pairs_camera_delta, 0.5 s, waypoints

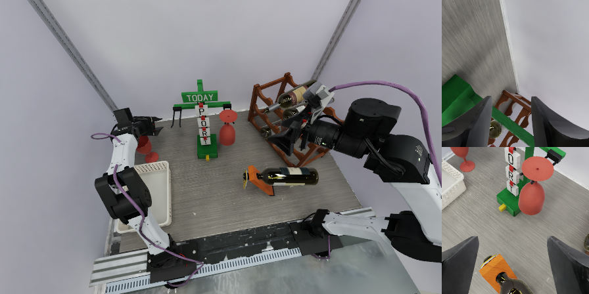R 166 -50 484, -74 -38 56, 64 -65 41, 69. L -304 -115 824, 11 -35 93, 1 -94 -35, 37. Camera 824, -1 -54 -84

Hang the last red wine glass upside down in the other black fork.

R: position x=+0 y=+0 z=+0 rotation rx=+0.0 ry=-0.1 rz=+0.0 grip=+1 | L: position x=-22 y=+19 z=-43 rotation rx=-15.0 ry=+5.2 rz=-21.9 grip=-1
